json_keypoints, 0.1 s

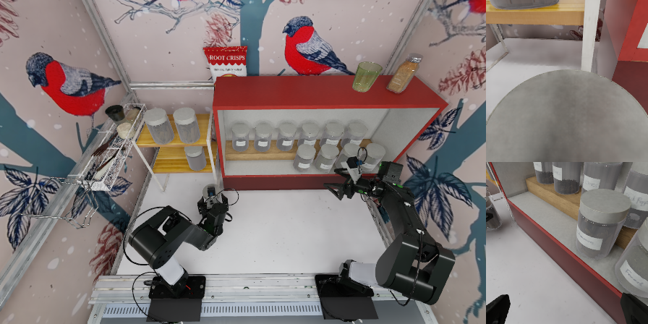R 333 -290 242, 62 69 -39, 74 -67 -1, 91. L 339 201 90, 94 18 -29, 18 -98 -3, 80. Camera -123 66 883, 65 0 -76, -1 -100 0
{"right": {"points": [258.8, -372.1, 288.1, 291.8, -252.5, 242.7, 373.7, -327.0, 241.0]}, "left": {"points": [225.8, 179.4, 125.0, 347.6, 151.3, 89.1, 329.9, 249.9, 91.8]}}

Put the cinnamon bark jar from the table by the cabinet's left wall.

{"right": {"points": [258.8, -372.2, 288.1, 291.3, -252.1, 242.8, 374.1, -327.2, 241.2]}, "left": {"points": [226.2, 178.9, 127.6, 348.0, 154.2, 93.9, 331.2, 246.1, 95.1]}}
